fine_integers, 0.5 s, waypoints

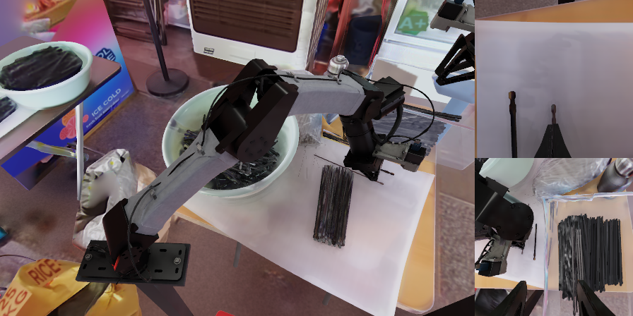R 333 -214 221, 8 54 -84, 90 -40 -18, 50. L 221 -117 14, -25 -44 -86, -86 51 -1, 2. Camera -185 172 574, 63 5 -78, 5 -100 -3
33264,-21416,22112,-22616,-13866,-5017,5040,22147,-11702,1434,13168,-23094,3709,249

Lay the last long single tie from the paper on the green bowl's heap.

33281,-21401,22097,-22610,-13876,-5018,5032,21873,-10127,6408,13287,-23140,3415,0
